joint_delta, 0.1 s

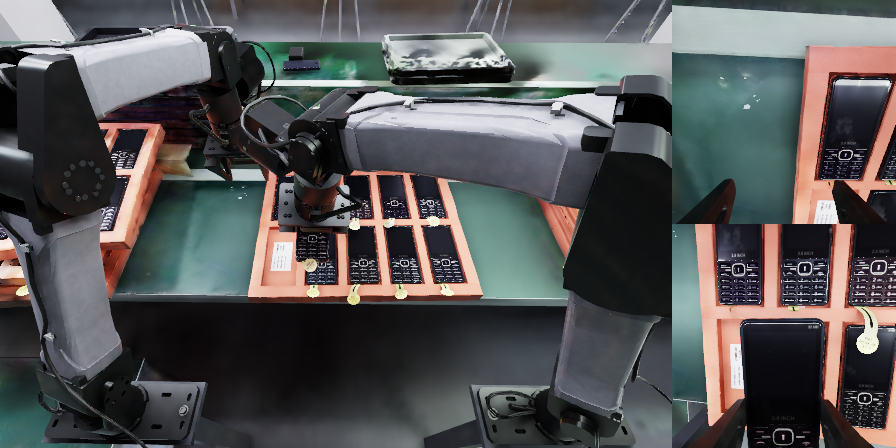R joints 57 113 97 -59 12 53, 262 44 110, 29 11 -95, 5 -99 -10, 55. L joints -18 119 105 -72 1 -21, 399 183 96, 6 -2 -100, 5 -100 2, 70. Camera -64 0 537, 61 1 -79, 1 -100 0

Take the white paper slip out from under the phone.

R535591612453522551489 L529550577436501549501
